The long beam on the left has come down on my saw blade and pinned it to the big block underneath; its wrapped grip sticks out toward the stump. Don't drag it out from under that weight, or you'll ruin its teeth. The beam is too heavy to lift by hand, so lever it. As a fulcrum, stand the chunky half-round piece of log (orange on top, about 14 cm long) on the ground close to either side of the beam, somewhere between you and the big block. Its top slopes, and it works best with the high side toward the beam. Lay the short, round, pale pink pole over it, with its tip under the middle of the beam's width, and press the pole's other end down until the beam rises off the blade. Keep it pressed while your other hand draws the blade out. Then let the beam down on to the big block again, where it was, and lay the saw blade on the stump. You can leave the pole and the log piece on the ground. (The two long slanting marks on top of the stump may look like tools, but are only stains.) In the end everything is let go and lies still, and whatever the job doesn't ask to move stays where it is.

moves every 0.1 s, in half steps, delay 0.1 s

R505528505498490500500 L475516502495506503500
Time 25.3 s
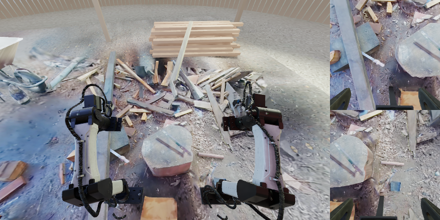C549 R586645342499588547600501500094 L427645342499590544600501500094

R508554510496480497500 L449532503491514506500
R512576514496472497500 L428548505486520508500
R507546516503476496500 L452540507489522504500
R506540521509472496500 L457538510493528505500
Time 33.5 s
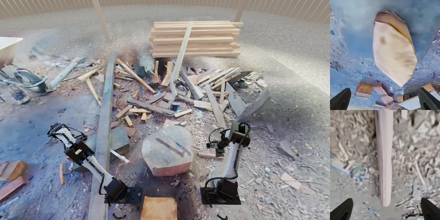C549 R607779363483598496508505600094 L318732351473596493551508415094

R495498493 L508504491495500495500
R497498495 L507504493495500495500
L507504493495500495500
L508504491495500495500
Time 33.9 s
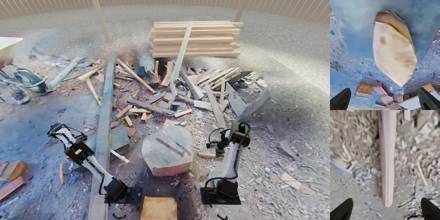C549 R606779362482598495508506599094 L318732351473596493551508415094

R500528498500500502471 L508524491497500495500
R500556498499498504471 L508544489497500493500
R502580498501498506484 L508558489497500493500
R500586498501498506500 L507564493
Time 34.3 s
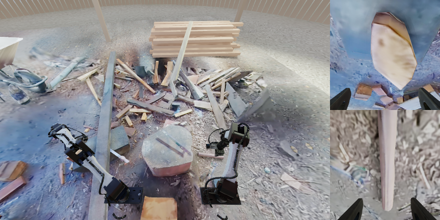C549 R606783362481598493508508599066 L318734351475596492552507415094

R503572507505498505500 L505560495
R507556518509500504500 L507558497
R511542520512502502500 L500540500
R500500500500500500500 L500500500500500500500
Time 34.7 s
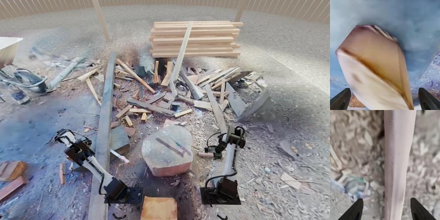C549 R605796359480597490506512599066 L321748349479597489552502415094

R500500500 L500500500500500500500
R500496500 L500486500
R502496500 L503492496
R502494502 L507496495
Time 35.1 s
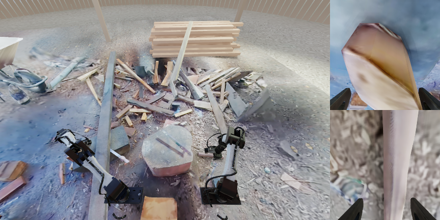C549 R605797359480597490506512599066 L319748349477597491552504415094

R502494502 L507496495
R502496502 L509498494
R502496502 L510500492
R502496502 L510500492
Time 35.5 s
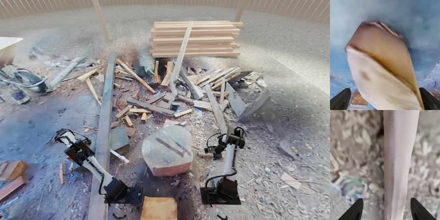C549 R605797359479597489506512599066 L319748350477597491552505415094

R504502509506502501500 L509508496498502498500
R507508516508502501500 L506514499498504500500
R509514520512502502500 L506518499500506502500
R510520522514502503500 L497504506501506504500
R507520518512502502500 L495498507501506504500
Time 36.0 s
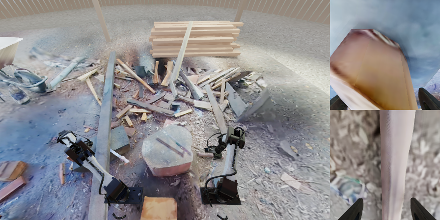C549 R606797360480597490506511599066 L320753349478597490551503414094

R505520515510502502500 L495484507501504504500
R503514517510502502500 L495486505
R503514519510502502500 L497494506
R503514517510502502500 L500498502
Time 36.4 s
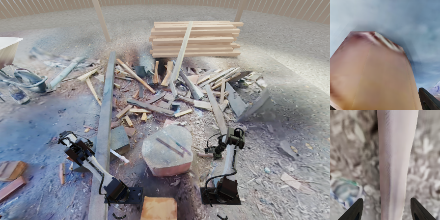C549 R606800360480598491506511599066 L320755349477597491551504414094

R503514517510502502500 L500498502
R501512514509502504500
R501508514509502504500 L504498499
R503506515509502504500 L506498499
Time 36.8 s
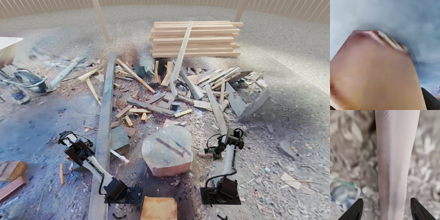C549 R606801360480598491506510599066 L319755350475597492551506414094

R503506515510502502500 L507498497
R503506515510502502500 L507498497
R503506515510502502500 L507498497
R502504513508502503500 L507498497
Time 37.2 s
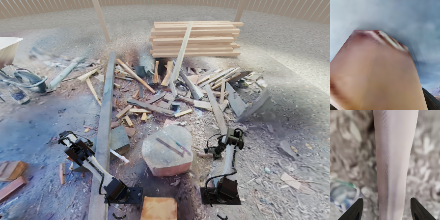C549 R606801360480598492506510599066 L319755350475597492551506414094

R502504513508502503500 L507498497
R502504511508502503500 L507498497
R502504511506502501500 L507498497
R502504509506502501500 L507498497
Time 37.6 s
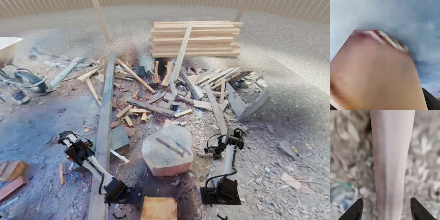C549 R606801361479598493506509599066 L319755350475597492550506414094

R501504508506502501500 L507498497
R501504508506502501500 L507498497
R501504506 L507498497
R501504506 L507496497
R499504504 L504494501
R499504504 L502492502
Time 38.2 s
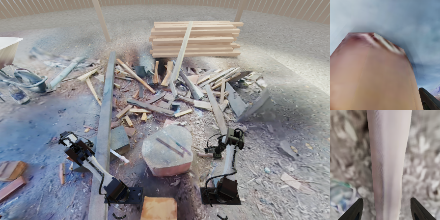C549 R606801361480598493506508599066 L320756349476597491550504414094

R499504504 L499488504
R499504504 L499488504
R499504504 L499488504
R499504504 L497486506
R500504502 L497486506
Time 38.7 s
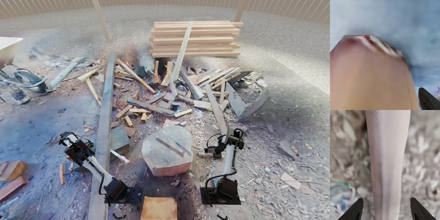C549 R606801362480598494506507600066 L320757349477597491550504414094

L497486506
L497486506
L497486506
R496502497 L497486506
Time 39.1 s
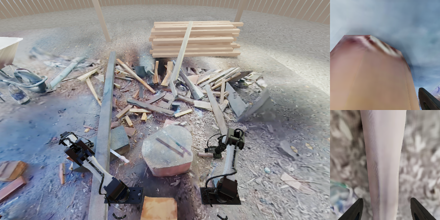C549 R606802362479598496507506600066 L320757349477597491550504413094

R497502495 L497486506
R497502495 L497486506
R499500496 L497486506
R499500496 L497486506
R499500496 L497486506
R497500495 L497486506
R499500496 L497486506
R497500495 L497486506
R497500495 L497486506
R497500495 L497486506
R499500496 L497486506
R499500496 L497486506
R499500496 L495486503
R499500496 L495486503
R499500496 L495486503
R497500495 L497486506
R499500496 L497486506
L497486506
L495486503
L495486503
L495486503
L497486506
L497486506
L497486506
L495486503
L495486503
L495486503
L497486506
L497486506
L495486503
L495486503
L495486503
L497486506
L497486506
L497486506
L495486503
L495486503
L495486503
L497486506
L497486506
L497486506
L495486503
L495486503
L495486503
L497486506
L497486504
L495486503
L495486503
L495486503
L495486503
L495486503
L497486506
L497486506
L495486503
L495486503
L495486503
L495486503
L495486503
L495486503
L497486504
L497486504
L497486504
L495486503
L495486503
L495486503
L495486503
L495486503
L497486504
L497486504
L497486504
L495486503
L495486503
L495486503
L497486506
L497486504
L495486503
L495486503
L495486503
L495486503
L495486503
R500500500500500500460 L495486503502500502465
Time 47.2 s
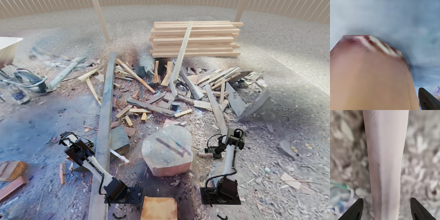C549 R606802362479598495507506600066 L320757349477597491550504413094

R500500500500500500460 L495486503502500502465
R500500500500500500460 L502488498500500500479
R500500502500500500470 L502488500500500500479
R500500502500500500470 L502488500500500500479
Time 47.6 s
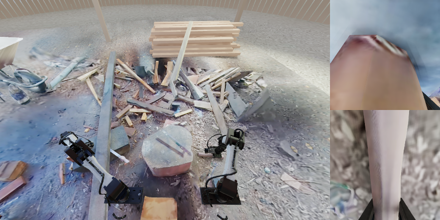C549 R606802362479598495507506600031 L320756349475597492550505413081

R500500502500500500470 L502488500
L500488500
L500488498
L500488498
L502488500
L502488500
L502488500
L500488498
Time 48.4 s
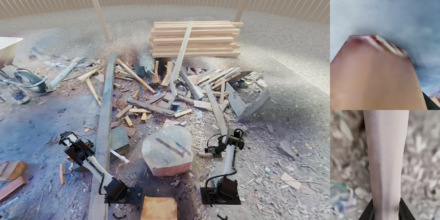C549 R607801362479598496507506600031 L320756349475597492550505413081

L500488500
L500488500
L502488500
L500488500
L500488500
L500488500
L502488500
L500488500
L500488500
L500488498
L500488500
L502488500
L500488500
L500488500
L500488500
L502488500
L500488500
L500488500
R500462500 L509464494498494498490
R500426500 L521438488498488498490
R500398498500502500490 L524428478498480498490
R507374516505504497490 L519416475500476502490
R516370535509506494490 L503410482505474507490
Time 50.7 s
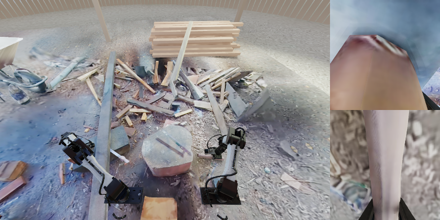C549 R604794357477597491507511599031 L326755345482597487554499416081

R518372536509508494490 L495414481504472511490
R512378523505508495490 L492422476504468513490
R506382509503510496490 L492432466504466513490
R503404505501508496490 L487444469502470511490
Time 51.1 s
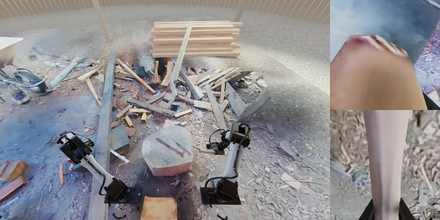C549 R606780361479598495510507599031 L329749342483597485561498421081

R505402505501508494490 L482450464504468513490
R507398507503510494490 L479450460503464515490
R505384505501510494490 L487450451502462513490
R509398508503508492490 L480448464503468515490
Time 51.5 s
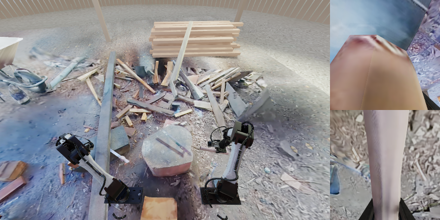C549 R606769361479598495514508599031 L332748336487597481571496430081

R508396510503508492490 L478448465503466515490
R506396501501510492490 L480450464503464515490
R503388496499510494490 L484452456501462514490
R504400499499508492490 L485454463501468514490
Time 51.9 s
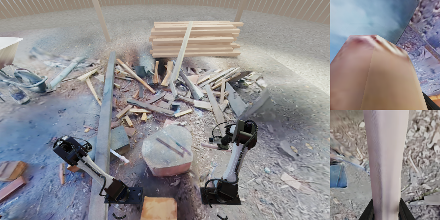C549 R607755362480598496519508598031 L333747329490597478582495442081

R504398501501508492490 L483456458501466514490
R500396498499508492490 L486456457501464514490
R498384498499510492490 L489456451502462513490
R500400502502506490490 L485458461502468513490
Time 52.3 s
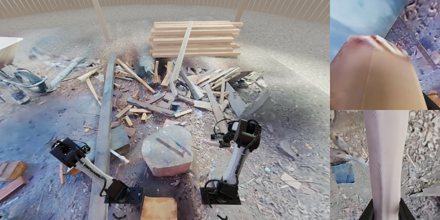C549 R607743361480598496523509597031 L335746322493597475589495455081

R487400504504506491490 L490462455500464512490
R473402501504506491490 L497466449500460512490
R469406500506506491490 L504468448498462512490
R452414495506506491490 L506472444498460510490
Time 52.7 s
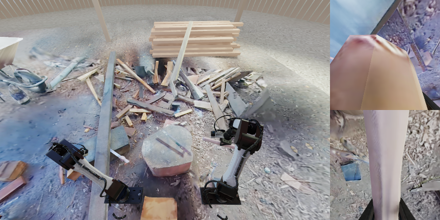C549 R604734361481598496526509596031 L337745315496596474594495467081

R435432486503506492490 L504476444498458512490
R426446480501504494490 L506478446498458512490
R420454481503504494490 L508482445498458512490
R421458486505506493490 L510484447498460512490
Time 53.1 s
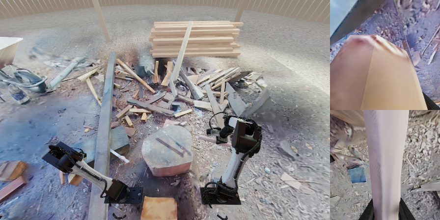C549 R593726359482598495526509596031 L341746307501596472599494484081

R419460487507508493490 L512486447498460512490
R442464497509508494490 L503484460498468510490
R441468501512510492490 L503486462498468510490
R436472503512512492490 L505490460498468510490
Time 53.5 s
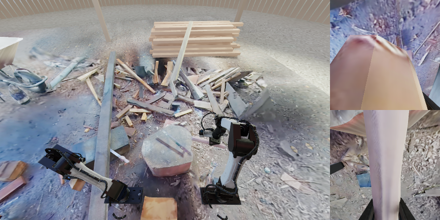C549 R580724356483598492526512596031 L345748299506595471600494501081

R425474500514512492490 L515496454498466510490
R439474509516510493490 L511492461499472508490
R440476515518512493490 L506502469499476508490
R438478517518514493490 L500510478501478508490
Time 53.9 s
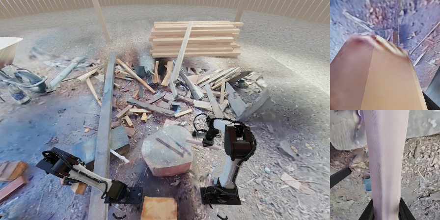C549 R567723352485598490529514595031 L350751292509595470599495514081

R426480515518516491490 L504520478501478508490
R436478517520512493490 L508518479499480506490
R436478519520516493490 L511534484500484502490
R436478519521518494490 L512550490498488502490
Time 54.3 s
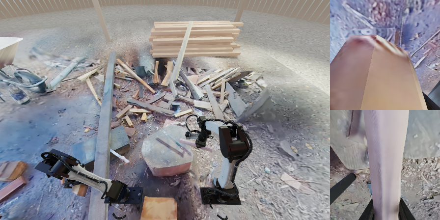C549 R556723350487599489532514594031 L350753290508595471598498520081

R425478519521518494490 L516568493498490500490
R433478520521514496490 L522570490499492496490
R433478522521516498490 L533574488497492493490
R430480526521518496490 L532570490497494493490
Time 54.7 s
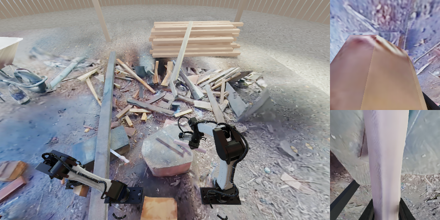C549 R545724348490599490536513592031 L350759290506596472597501523081

R418480528521518496490 L527574495499494496490
R425480533521514498490 L523564494499494496490
R425486531518516499490 L527558497497494495490
R426494527517518497490 L529552497497494493490
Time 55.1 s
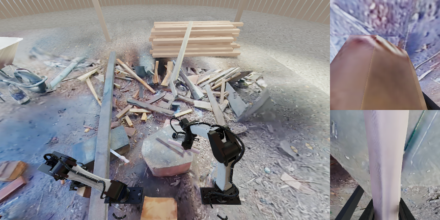C549 R532722347491599493541510591031 L352768290506596472597501523081

R416496523515518497490 L529552497499496496490
R425492521514514499490 L529546497497496493490
R425490519514514499490 L531544500499496494490
R426490517513516498490 L533540500497496493490
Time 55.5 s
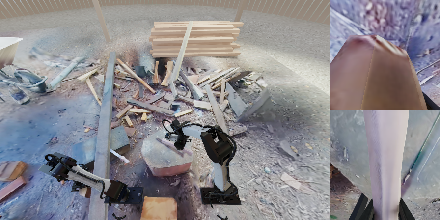C549 R521723346493600494545508589031 L352771290506596472597501524081

R414492517513516496490 L533542500497496493490
R426492513513514498490 L535538500497496493490
R427494509511514498490 L537538499498496491490
R429496511511516496490 L535538498498496491490
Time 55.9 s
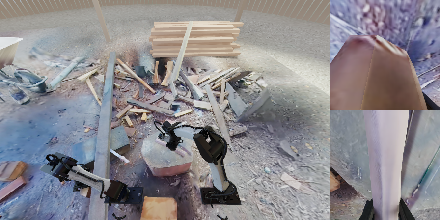C549 R509723345494600495549507587031 L353774290505596472597502525081

R422498514511516496490 L535540498498498491490
R421514510511514498490 L537542499498498491490
R430526507511512498490 L535540498498498491490
R457520512511512498490 L533534498497498493490
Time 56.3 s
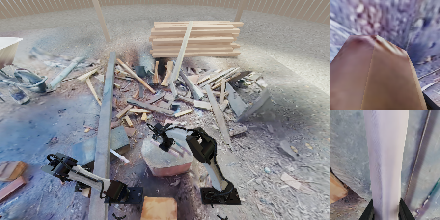C549 R497727344496600495554507584031 L354777290506596472597501524081

R474526518513508498490 L533534496497496493490
R483526523514506501490 L535532496497496493490
R482526529516504503490 L538534495498496491490
R480528529515502505490 L544534494498498491490
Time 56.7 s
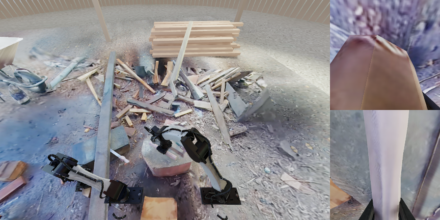C549 R496732342499600493557506582031 L354779290505596472597503525081

R478526529517502507490 L546534492498498489490
R478524529517502507490 L546534492498498489490
R481516527517500505490 L542530495498498491490
R485518524515500505490 L537528497498498491490
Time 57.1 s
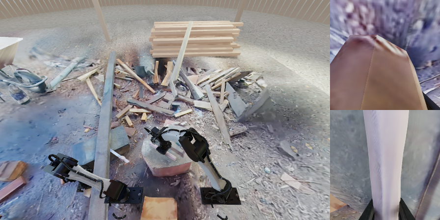C549 R495735343498600494557506582031 L356780290505596472597502525081

R488518522515500505490 L535524496498498491490
R488516520515500505490 L533524496498496491490
R488520520514500503490 L533522496498496491490
R488522520514500503490 L533522496498496491490
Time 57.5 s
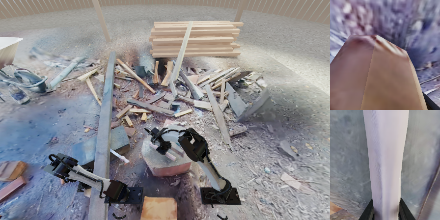C549 R495737343498600494557506582031 L356781290505596472597502525081

R488518522514500503490 L534522494498498489490
R488516520514500503490 L536522494498498489490
R489512518514500503490 L536522494498498489490
R490510519514500503490 L534522494498498489490
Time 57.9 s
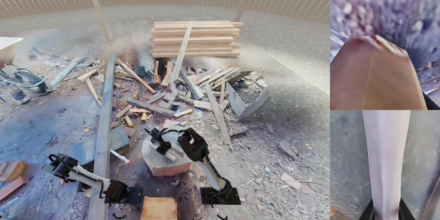C549 R494739344498600495557506582030 L356781290505596472597503525081

R490510519514500503490 L536522494498498489490
R490510519514500503490 L536522494498496489490
R490510519514500503490 L536522494498496489490
R490510519514500503490 L534522494498498489490
R490510519514500503490 L536522494498498489490
R491510517512500502490 L534522494498498489490
R491510517512500502490 L536522494498496489490
R491510517512500502490 L534522494498496489490
R493510517512500502490 L536522494498498489490
R491510517512500502490 L534522494498498489490
R491510517512500502490 L536522494498498489490
R493510517512500502490 L536522494498498489490
R491510517512500502490 L534522494498496489490
R491510517512500502490 L536522494498496489490
R491510517512500502490 L536522494498498489490
R493510517512500502490 L536522494498498489490
R491510517512500502490 L536522494498498489490
R491510517512500502490 L534522494498498489490
R491510517512500502490 L534522494498498491490
R491510517512500502490 L536522494498496489490
R493510517512500502490 L534522494498496489490
R491510517512500502490 L536522494498498489490
R496498511508500501514 L538528495498498489490
R499490506504500501500 L542532495498498487490
R499488506 L542532495498498487490
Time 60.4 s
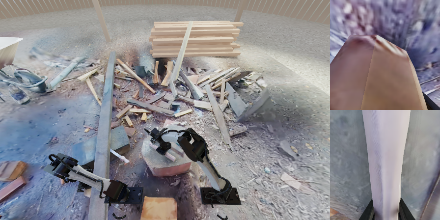C549 R494739344498600495557505582036 L356781290505596472597503525081

R499486504502500500496 L543534496498498487490
R499482504 L543536498498498487490
R499478504502500500506 L539538499498498489490
R497478508504500503508 L539538499500498490490
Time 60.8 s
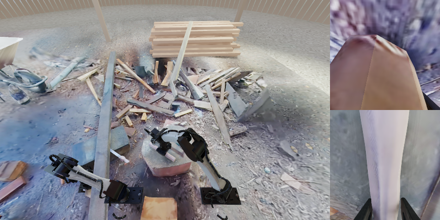C549 R495739343499600494557505582042 L358783289506596471597501525081

R494474509506500503505 L533538500500496490490
R492470513506500503500 L528536501499496492490
R492466513506500503513 L526530503499496492490
R491464515507500505513 L526530501499496492490
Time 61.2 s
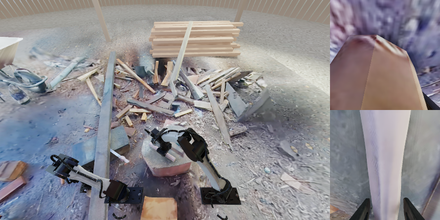C549 R496738342500600493557506582052 L359785289507595471597500524081

R489466514507500505507 L526530501499496492490
R489466516507500505500 L526530501501496494490
R489466516507500505500 L526530501501496494490
R487466516509500506500 L526530501501496494490
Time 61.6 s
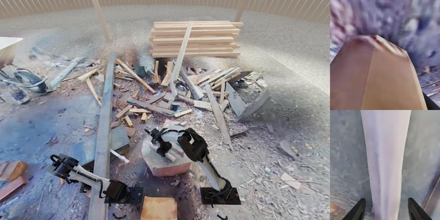C549 R496738342501600492557506582059 L359785289507595471597500524081

R487468518509500508500 L526530503501496494490
R487468518509500508500 L526530503501496494490
R487468518509500508500 L524530500499498494490
R487468518509500508500 L524528500499498494490
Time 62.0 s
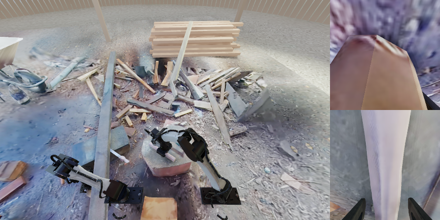C549 R496738342501600492557506582059 L360785289507595471597500525081

R487468518509500508500 L524528502501498492490
R487468518509500508500 L524526502501500492490
R487468516509500508500 L524526502501500492490
R487472516509500506500 L524526502499500492490
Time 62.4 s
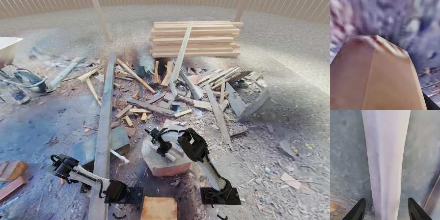C549 R496737342501600493557506582059 L360785289508595471597500526081

R490478512507500505500 L524526500499500492490
R492488511 L524526502501500494490
R494492509 L524526502501500494490
R493492507 L524526502501500494490
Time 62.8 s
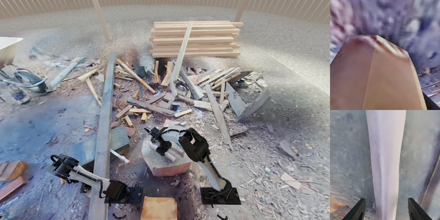C549 R495735343499600494557505582059 L360785289508595471597500526081

R493490507 L524526502501500492490
R492490509 L524526502501500494490
R494492509 L524526502501500492490
R494492509 L524526502501500494490
R493492507 L524526502501500494490
R493492507 L524526502501500494490
R495492507 L524526502501500494490
R494492509 L524526502501500492490
R492490509 L522526500501500494490
R493460507 L514514501
R493432507 L504502501500500498490
R495428507 L504500501
R505418505505500505500 L500496500500500500514
R523422496503500505500 L498492502500500500513
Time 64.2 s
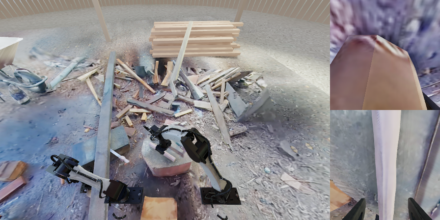C549 R494728344497600496557505582059 L360785289508595471597500526081

R554438485505498507535 L498490500502500500512
R577456478508496510535 L498490500
R583476481508494510519 L498488500504500501500
R570486495514492515500 L499488494512500502500
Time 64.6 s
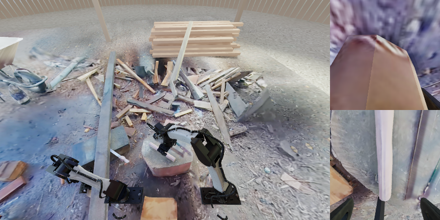C549 R503717340495600498558505582093 L360785289508595471597500526093

R561488501518490522500 L500486490518500503500
R564490497518490524500 L496482489521502506500
R565486500520490526500 L486478489529500509500
R561484501522488526500 L483478491533502510500
